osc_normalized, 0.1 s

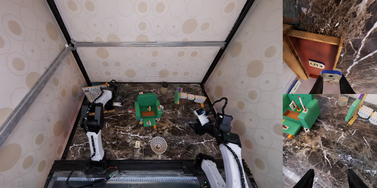R 222 -281 177, 66 34 -67, 47 -88 1, 55. L 407 328 63, 9 34 -93, -94 -27 -19, 29. Camera -123 63 884, 64 -1 -77, -1 -100 1

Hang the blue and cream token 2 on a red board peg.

[0.000, 0.000, 0.000, 0.000, 0.000, 0.000, -0.15, -0.011, 0.024, 0.024, -0.066, -0.095, 0.116, 1.00]
